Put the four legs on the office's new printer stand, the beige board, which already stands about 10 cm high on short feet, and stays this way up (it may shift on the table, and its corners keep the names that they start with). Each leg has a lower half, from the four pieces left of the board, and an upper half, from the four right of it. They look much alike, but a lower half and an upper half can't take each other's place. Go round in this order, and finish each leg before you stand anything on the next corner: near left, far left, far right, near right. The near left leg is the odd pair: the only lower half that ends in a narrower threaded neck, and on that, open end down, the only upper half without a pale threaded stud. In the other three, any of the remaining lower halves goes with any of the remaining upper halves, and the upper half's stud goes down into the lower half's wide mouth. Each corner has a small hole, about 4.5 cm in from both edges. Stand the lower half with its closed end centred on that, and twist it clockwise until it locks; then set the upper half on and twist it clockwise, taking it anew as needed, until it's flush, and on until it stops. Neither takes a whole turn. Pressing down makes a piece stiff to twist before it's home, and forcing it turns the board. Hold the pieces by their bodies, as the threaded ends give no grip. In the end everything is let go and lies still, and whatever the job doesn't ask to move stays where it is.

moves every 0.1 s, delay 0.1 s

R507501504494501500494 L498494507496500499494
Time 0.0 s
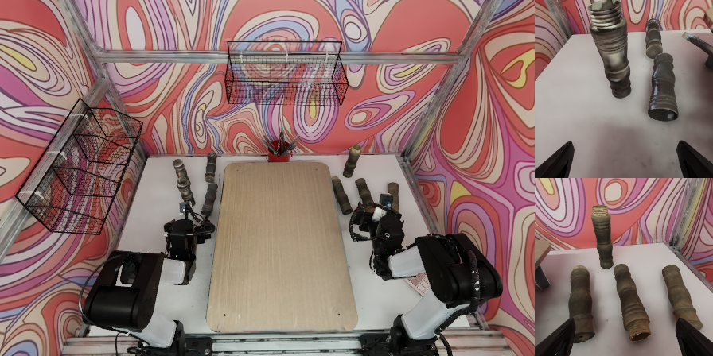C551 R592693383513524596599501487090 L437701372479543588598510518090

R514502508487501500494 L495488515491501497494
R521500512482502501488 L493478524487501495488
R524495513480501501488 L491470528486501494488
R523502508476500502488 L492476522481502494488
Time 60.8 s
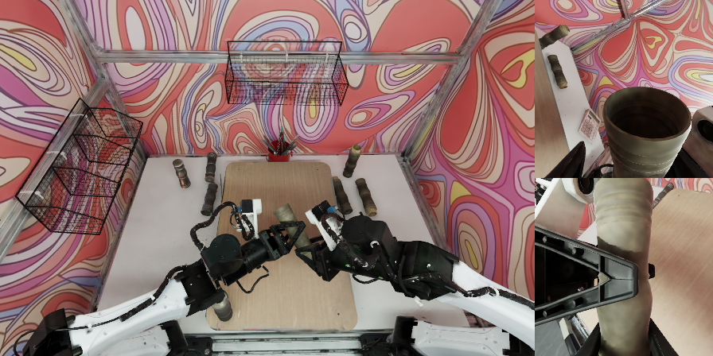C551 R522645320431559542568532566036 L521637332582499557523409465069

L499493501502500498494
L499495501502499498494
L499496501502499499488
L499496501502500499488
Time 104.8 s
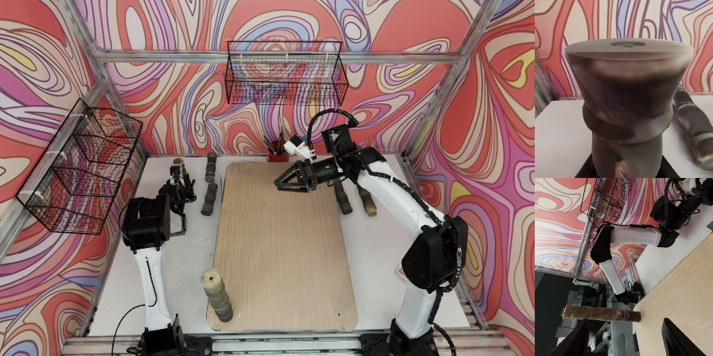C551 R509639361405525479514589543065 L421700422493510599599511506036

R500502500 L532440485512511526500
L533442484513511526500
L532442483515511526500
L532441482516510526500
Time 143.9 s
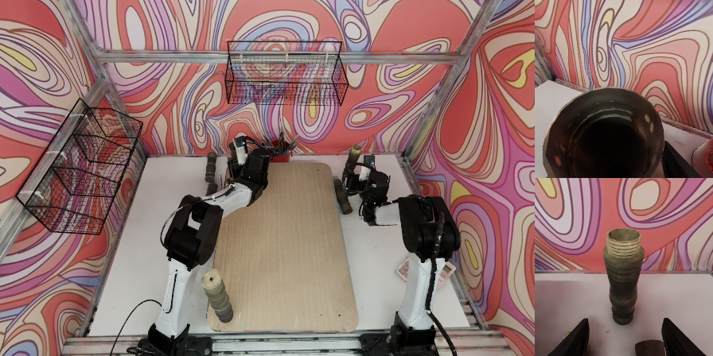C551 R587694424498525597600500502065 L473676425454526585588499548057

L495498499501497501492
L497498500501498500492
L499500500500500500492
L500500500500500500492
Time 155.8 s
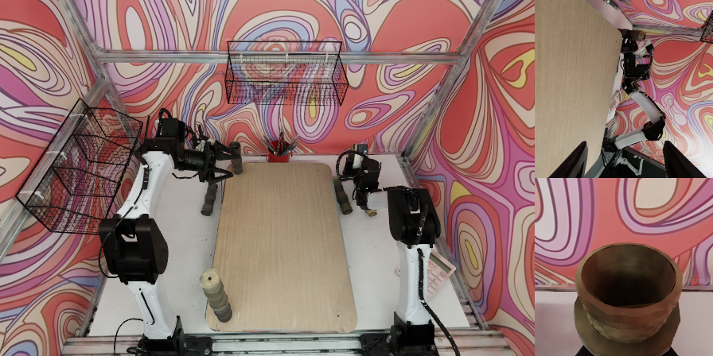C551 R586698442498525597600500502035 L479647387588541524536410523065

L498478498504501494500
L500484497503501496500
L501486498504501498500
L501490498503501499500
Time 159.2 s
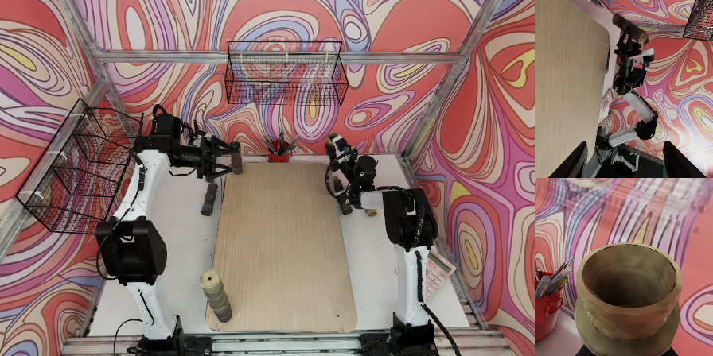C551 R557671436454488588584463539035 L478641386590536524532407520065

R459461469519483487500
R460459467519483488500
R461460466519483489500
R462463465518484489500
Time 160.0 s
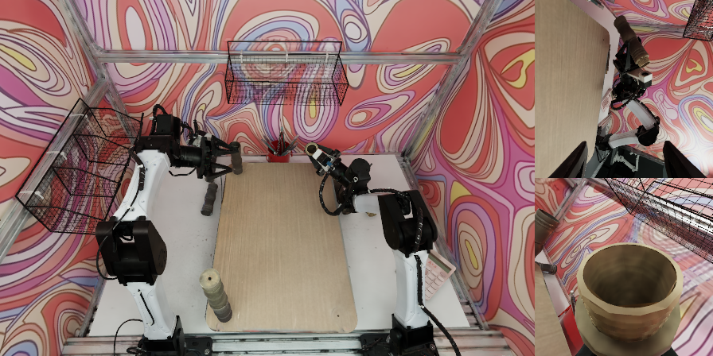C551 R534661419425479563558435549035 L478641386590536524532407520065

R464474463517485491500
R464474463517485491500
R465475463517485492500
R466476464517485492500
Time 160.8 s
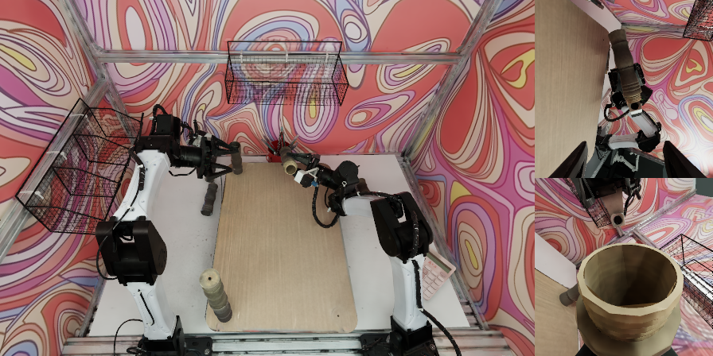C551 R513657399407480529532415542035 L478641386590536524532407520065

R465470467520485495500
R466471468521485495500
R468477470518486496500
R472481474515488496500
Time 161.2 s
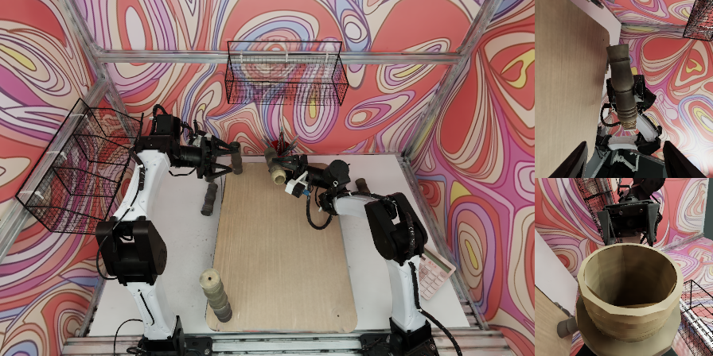C551 R502651389403479509523407527035 L478641386590536524532407520065

R476486480511490496500
R484490488506494497500
R487492491504495497500
R488493493503496497500
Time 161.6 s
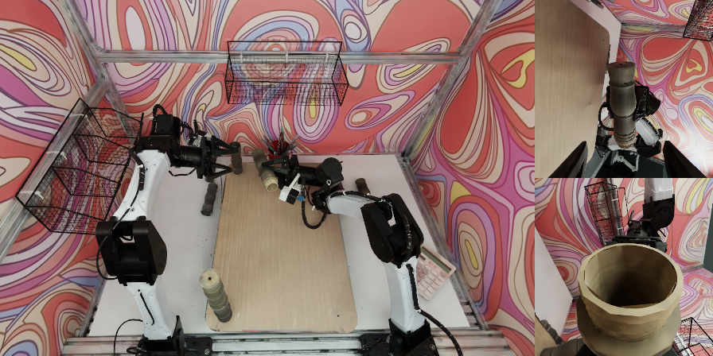C551 R497649383402480499519404519035 L478641386590536524532407520065

R487492493503496497500
R487491494502497498500
R488492494501497498500
R489493495501497498500
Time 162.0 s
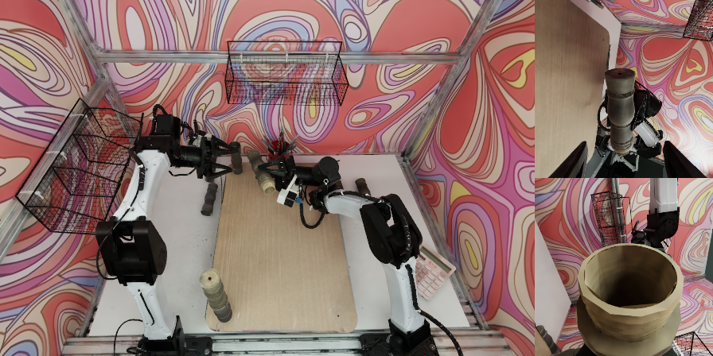C551 R494649380402482493517402514035 L478641386590536524532407520065

R489492496501497498500
R489492496501497498500
R491493498
R493496500498499498500
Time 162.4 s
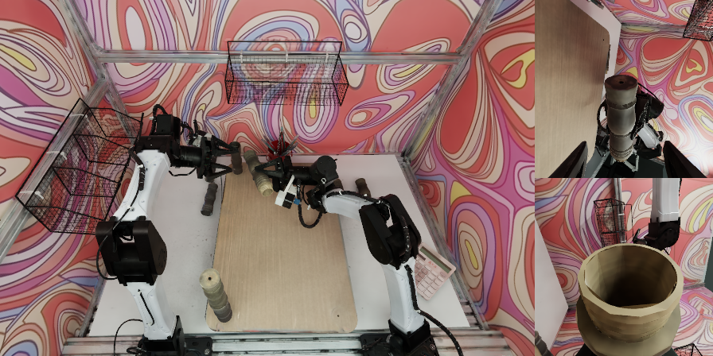C551 R492647378402483489516402511035 L478641386590536524532407520065

R495496502497500498500
R495496502497500498500
R495496502497500498500
R495495502497500499500
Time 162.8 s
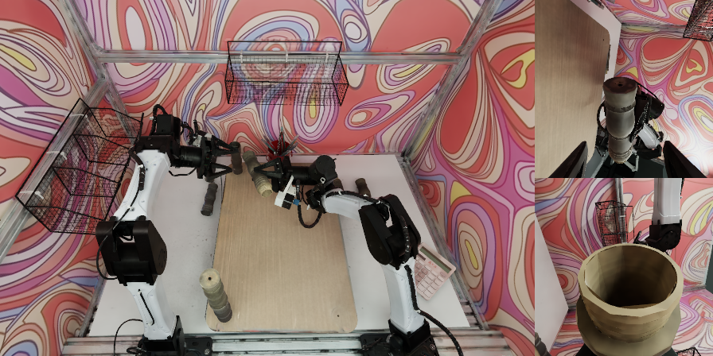C551 R492648378402483489515402511035 L478641386590536524532407520065

R496495502497500499500
R498497501
R499498502
R500498501
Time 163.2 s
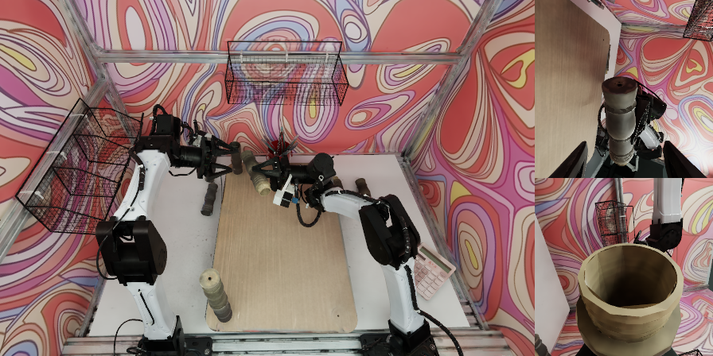C551 R491648379402485489514402513035 L478641386590536524532407520065

R500497501
R501496500
R501496500
R501496500
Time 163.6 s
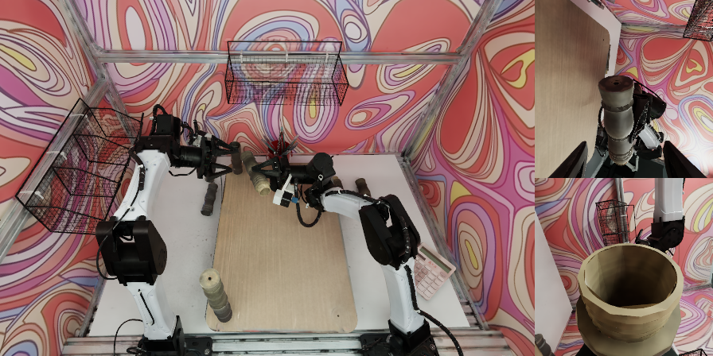C551 R491648379402485489513402514035 L478641386590536524532407520065

R501496500
R501496500
R501496500
R501496500 L507505500
R501497500 L514511500500499500500
R500498500 L521516502
L525513502500498500500
L523500503504498500500
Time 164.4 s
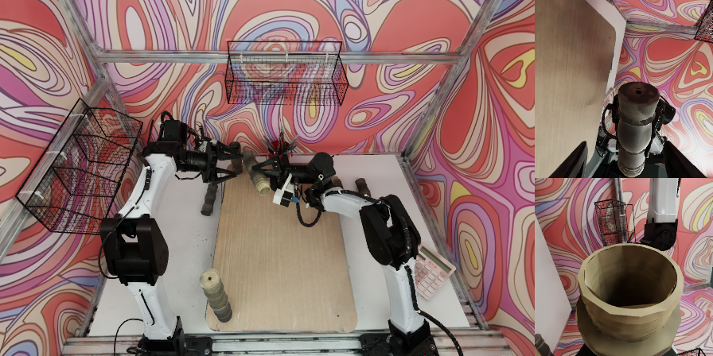C551 R491647379402485489514402514035 L484649387590537521532409525065

L517492504506497499500
L514490504506497499500
L513492502505498500500
L511492501505498500500
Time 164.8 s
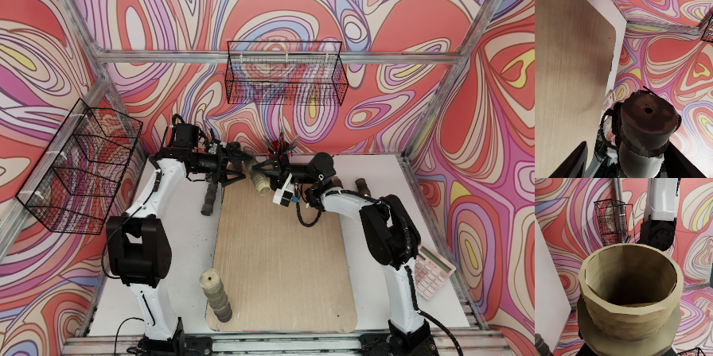C551 R491647379402484489514402514035 L489650388590537523531408524065

L507493500504498500500
L506494500503499500500
L507493500504499500500
L509494500504499500500
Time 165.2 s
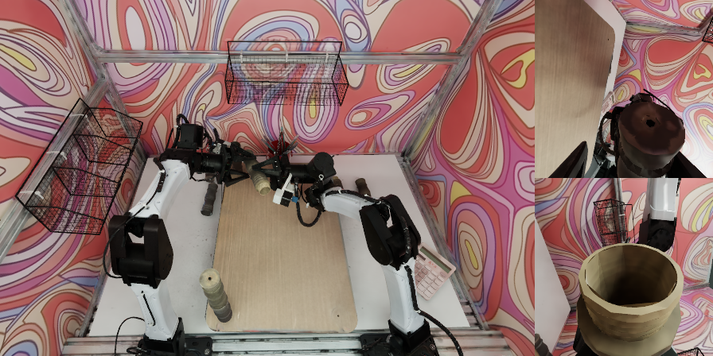C551 R491647379402484489514402513035 L491651389590537524531408524065

L509495500504499500500
L506495499503499500500
L502495499
L501495499502499500494
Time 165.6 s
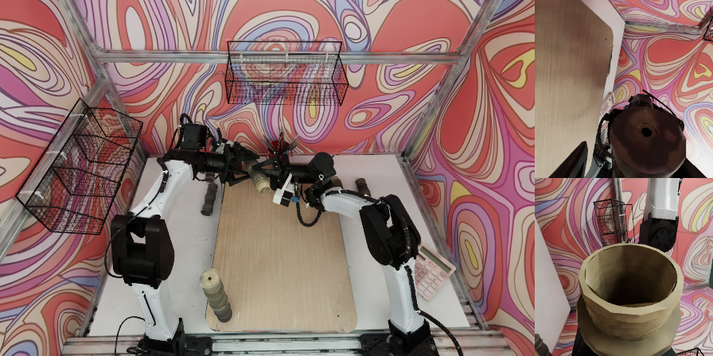C551 R491647379402484489514402513035 L493651389590536524531408523065

L501495499503499500494
L501495499503499500488
L501495498502499500488
L501494497502500500488
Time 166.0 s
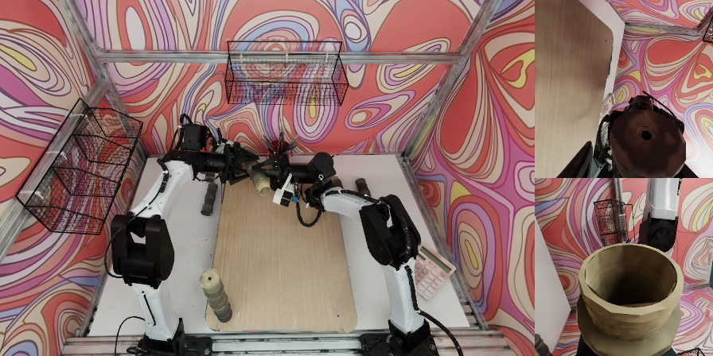C551 R491647379402484489514402514035 L493650390590536525531407522051

L500496497501500500488
L500498498500500500488
L500500498500500500488
R502500502 L500502499499500500488
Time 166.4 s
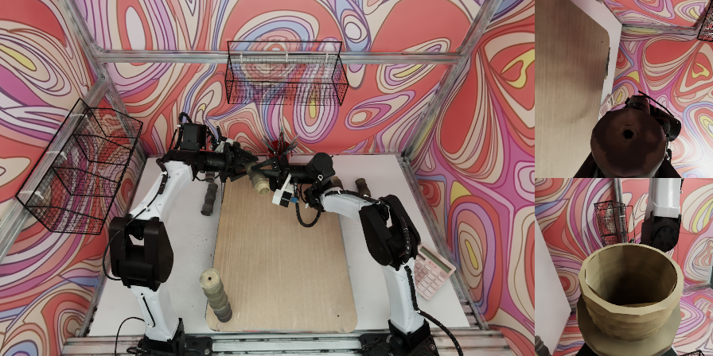C551 R490647378402484489514402514035 L493649389590535526531407520036

R502500502 L500503499499500500488
L500503499499500500494
L500503499499500500494
L500503499499500500494
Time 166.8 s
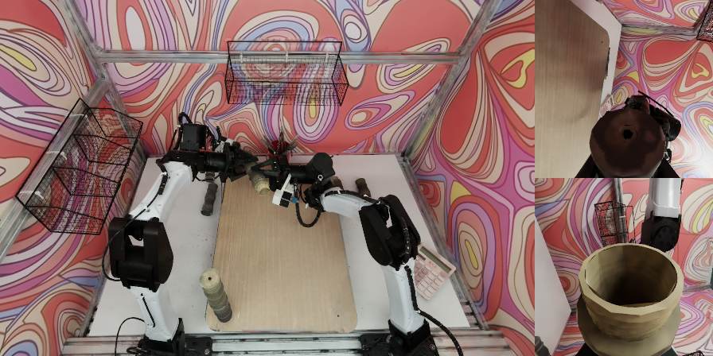C551 R490647378402485488514402514035 L493649389590535526531407520036

L500503499499500500504
L500503499
L500502499
L500502500
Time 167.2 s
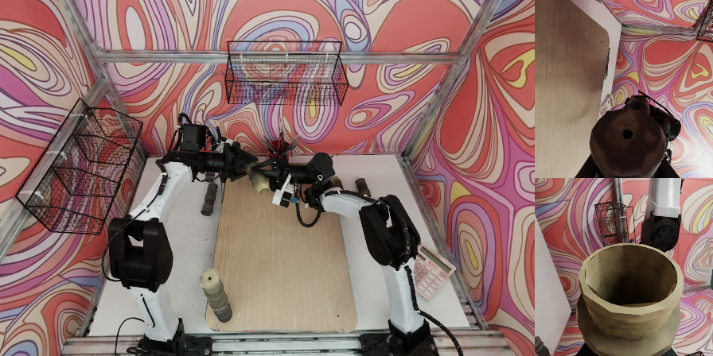C551 R490647378402485488514402514035 L493649389590535526531407520036

L500502500
L500502500
L500502500
L500502500
L500502500
L500502500
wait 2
R500500501500501500531
R500500500500501500531
R500501500500500500518
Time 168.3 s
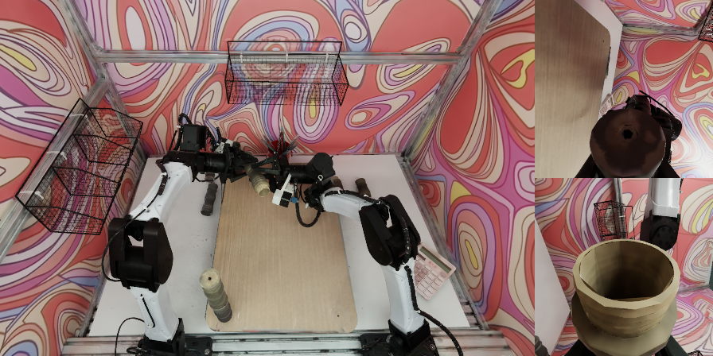C551 R491646379402484490515402512065 L493650388590536525531408523036

R500503498 L500497503
R499503498 L501497504
R499504498 L501497504
R512506499 L501497504
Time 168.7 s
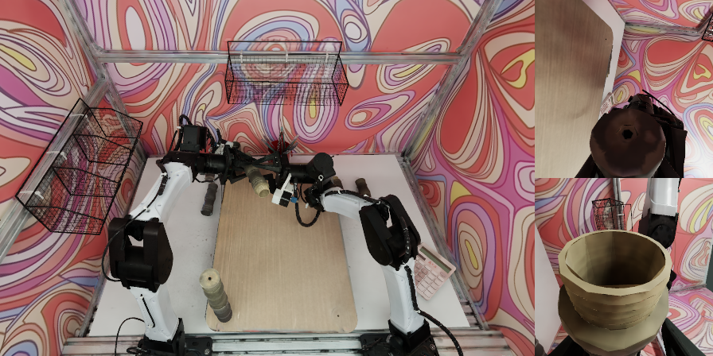C551 R491646379402483490516402512065 L493650388590536525531408523036

R524508500 L500497503
R536511501497499498500 L496494508505496505500
R541512499496499498500 L491491512507492509500
R538510495491503499500 L486487516510488514500
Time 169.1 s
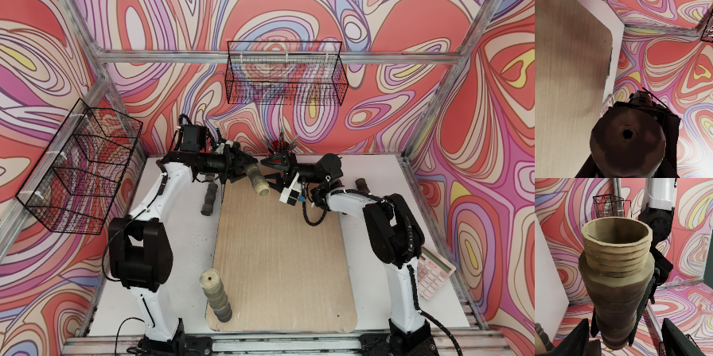C551 R500648382402483493516402512065 L492650390588538528533408521036

R534508491485506500500 L483482517511486517500
R531507490481509501500 L481479516512485519500
R531505495479513502500 L479477515513484520500
R530507499478515502500 L477477514513484521500
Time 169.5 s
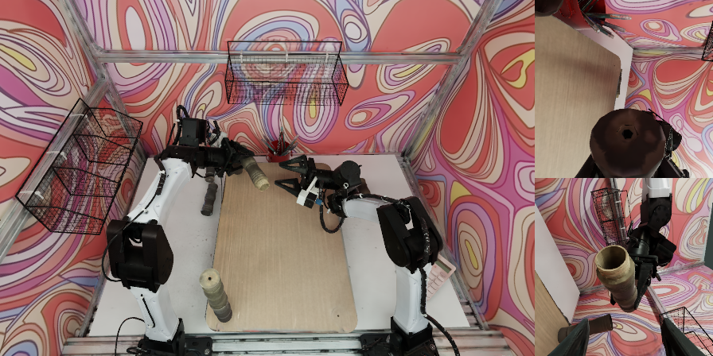C551 R510649380401484502516404522065 L489648395578547541544412518036

R532510502476517502500 L476475513513484522500
R532514504474517502500 L474470513514484522500
R532517503473517503500 L474468514515484522500
R532519503473517503500 L472470514514483522500
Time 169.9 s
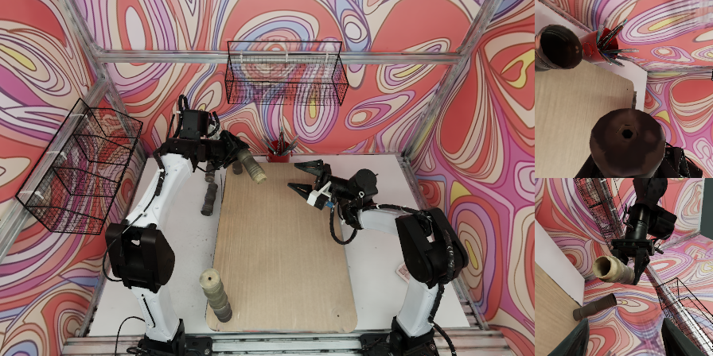C551 R522649379404484524525411537065 L483644401558557558561422515036

R532520503472517503500 L472471515514483522500
R532520502472517503500 L471471517514483523500
R533521501472517504500 L470473518513483523500
R533524500472517504500 L469476520512482523500
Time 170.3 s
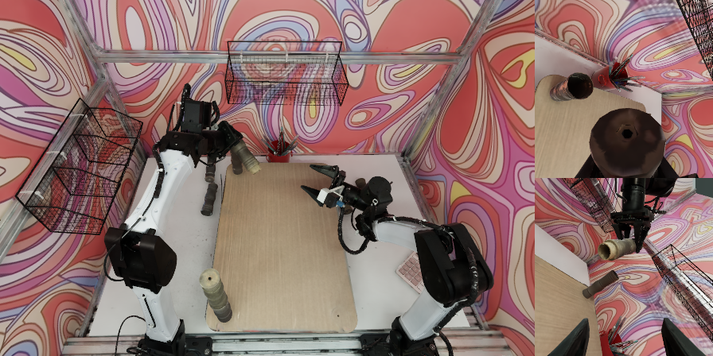C551 R531650378410487541534419548065 L478637405541558570572432514036

R533526500472517504500 L467480520510481523500
R533527500472517504500 L467481519509480523500
R534528499472517505500 L466478517510480523500
R534529498472517506500 L467477514510480523500
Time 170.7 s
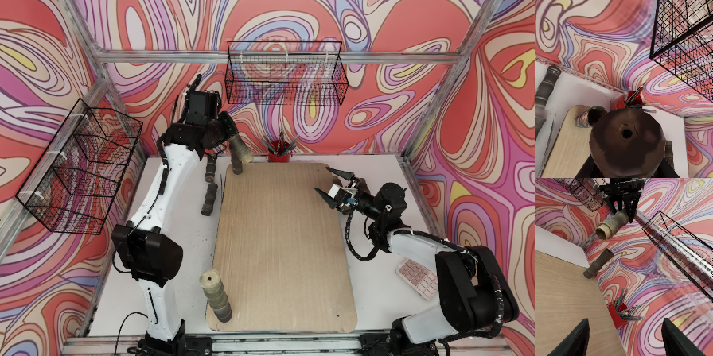C551 R544652378421495561548433557065 L471631413514556581584449521036

R534531497472517506500 L467477512509479523500
R533532496472517506500 L470477511509479523500
R534533495472517506500 L472478509509478523500
R534534494472517507500 L476480506508478523500
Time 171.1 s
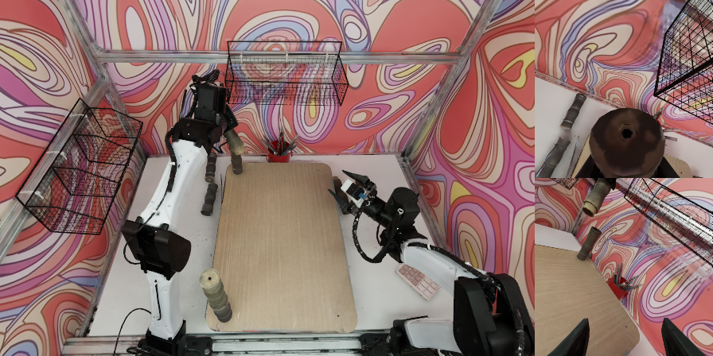C551 R555654377434505575562447558065 L466627417490550586589465530036

R534536493472517507500 L478480505509478523500
R533536492472517508500 L483480504510478523500
R533537491472517508500 L486481503510477522500
R532537490472518508500 L493479505513477521500
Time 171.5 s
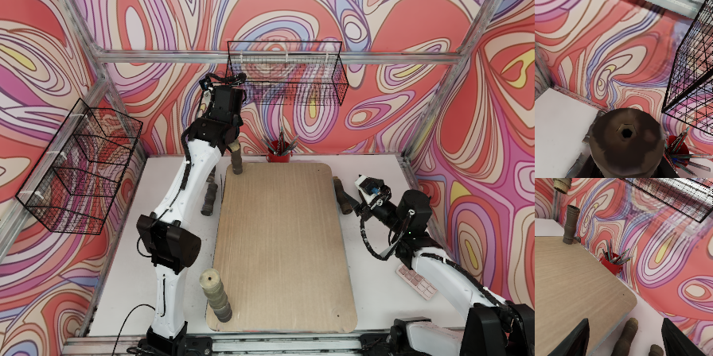C551 R566657376449517584576462554065 L466626420467541585589484542036

R532535489473518508500 L497479505514477521500
R532532489474518508500 L500484503515476520500
R533527489476518508500 L503486502516475518500
R532523490477518508500 L503492500515475515500
